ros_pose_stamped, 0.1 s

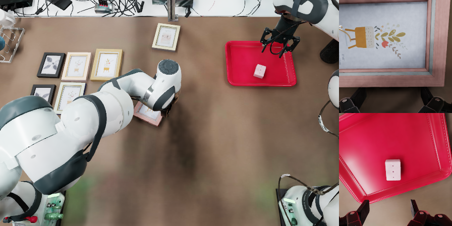R 617 -442 162, -26 10 -96, -36 -93 0, 72. L 419 6 8, 0 0 -100, 91 -40 0, 89. Camera 10 -22 973, 36 3 -93, 2 -100 -3
right_pose: {position: {x: 0.6166, y: -0.4417, z: 0.1618}, orientation: {x: -0.973, y: 0.183, z: 0.140, w: 0.027}}
right_gripper: {position: 0.0719}
left_pose: {position: {x: 0.4194, y: 0.0058, z: 0.0081}, orientation: {x: 0.838, y: 0.546, z: 0.002, w: 0.001}}
left_gripper: {position: 0.0890}

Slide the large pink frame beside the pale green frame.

right_pose: {position: {x: 0.6164, y: -0.4420, z: 0.1616}, orientation: {x: -0.973, y: 0.183, z: 0.141, w: 0.027}}
right_gripper: {position: 0.0723}
left_pose: {position: {x: 0.4377, y: 0.0248, z: 0.0080}, orientation: {x: 0.798, y: 0.603, z: 0.002, w: -0.003}}
